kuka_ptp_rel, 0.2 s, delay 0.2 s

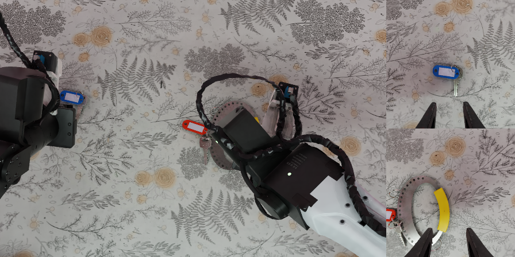R joints 43 92 57 -39 22 55, 282 -128 67, 42 -11 -90, -26 -97 -1, 41. L joints -15 87 47 -21 -3 -6, 340 227 61, 48 -7 -87, -13 -99 1, 33. Camera 158 1 753, 21 -1 -98, -1 -100 1

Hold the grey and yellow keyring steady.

R: PTP_REL {A1 0.31, A2 0.39, A3 0.50, A4 -0.59, A5 -0.42, A6 0.76}
R: GRIP(40.2)
L: PTP_REL {A1 -0.38, A2 0.52, A3 0.53, A4 -0.71, A5 -0.18, A6 -0.49}
L: GRIP(32.1)
